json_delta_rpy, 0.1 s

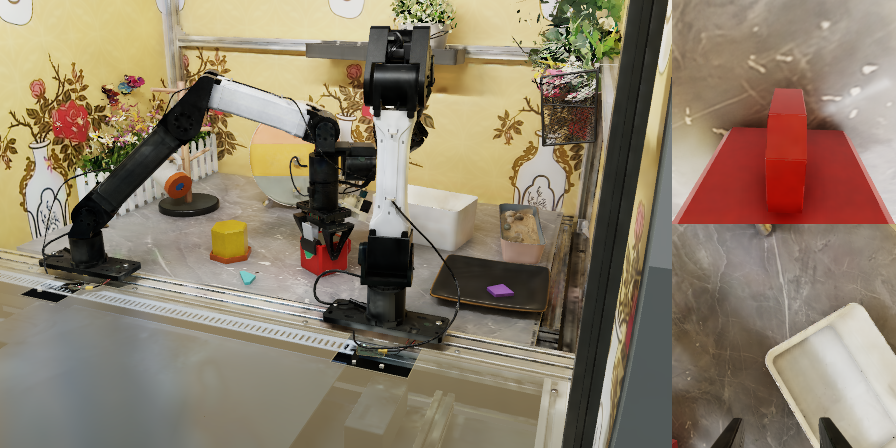R 398 -186 197, 40 39 -83, 74 -67 5, 43. L 199 -111 47, -1 2 -100, -51 -86 -1, 72. Camera -887 -568 528, 87 34 -34, 37 -93 0

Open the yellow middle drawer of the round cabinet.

{"left": {"position": {"x": 0.3, "y": -0.2, "z": 0.4}, "grip": 0.65}}
